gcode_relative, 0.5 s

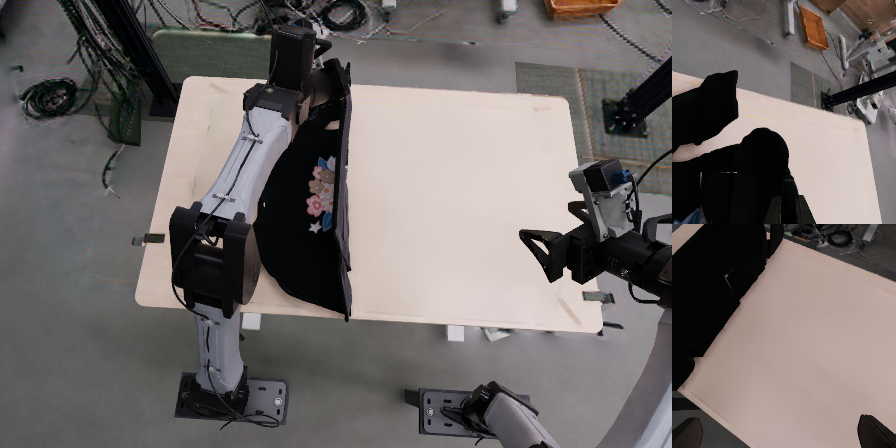R 276 -254 336, 61 42 -67, 53 -85 -5, 91. L 587 60 232, 67 -46 -58, -1 -79 62, 9. Camera 56 45 880, 34 1 -94, 6 -100 1

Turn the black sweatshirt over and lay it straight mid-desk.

T1 G91 G1 X0.0 Y0.7 Z0.4 A-0.1 B-0.2 C0.2 S92.2
T2 G91 G1 X-45.4 Y-25.5 Z11.7 A5.7 B-1.0 C-14.2 S0.0
